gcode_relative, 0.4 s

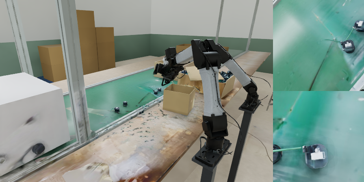R 577 -148 73, 56 17 -81, 28 -96 -1, 76. L 498 35 192, 78 -31 -55, -57 -71 -41, 75. Camera -184 967 513, 65 -67 -36, -72 -69 0

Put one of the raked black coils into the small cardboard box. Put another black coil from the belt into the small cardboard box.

T1 G91 G1 X0.3 Y0.5 Z0.5 A0.0 B0.2 C0.0 S75.7
T2 G91 G1 X44.1 Y90.9 Z-34.9 A-3.1 B14.0 C16.4 S75.6
